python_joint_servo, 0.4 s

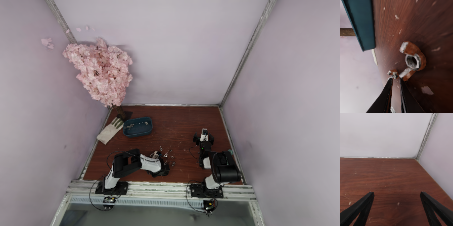R joints 3 89 11 68 10 -1, 363 -318 111, 97 -13 -22, -12 -99 7, 93. L joints -72 122 62 -66 -51 -45, 192 130 17, 60 60 -53, -37 -37 -85, 17. Camera -101 -86 930, 63 3 -77, 3 -100 -1
right.servo_j([0.048, 1.562, 0.185, 1.181, 0.180, -0.022])
right.gripper.move(0.093)
left.servo_j([-1.251, 2.138, 1.083, -1.146, -0.886, -0.786])
left.gripper.move(0.017)

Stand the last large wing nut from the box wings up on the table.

left.servo_j([-1.271, 2.028, 1.182, -1.388, -0.852, -0.838])
left.gripper.move(0.016)
